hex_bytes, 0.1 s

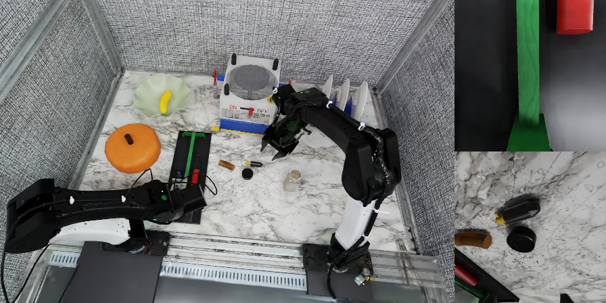R 147 754 449, -34 93 -11, 77 21 -61, 43. L -142 838 283, 2 95 31, 100 1 -8, 20. Camera 871, 1 86 51, 100 -1 0

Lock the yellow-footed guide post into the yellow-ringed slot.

8247FB80F8187F08F78A1800800800800800800FFF
